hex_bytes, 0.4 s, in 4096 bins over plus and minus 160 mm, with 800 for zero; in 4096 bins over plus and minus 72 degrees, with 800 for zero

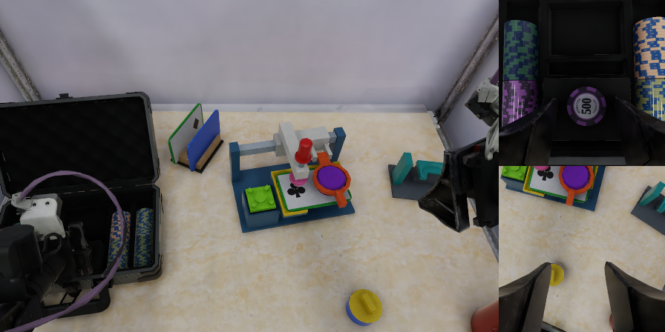R 274 398 263, -33 63 71, 90 -1 43, 52. L -338 650 279, -13 59 80, 99 0 15, 57. Camera 719, 1 79 61, 100 -2 0

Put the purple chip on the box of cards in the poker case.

800800800800800800680A187FD7B07FC7E2801558
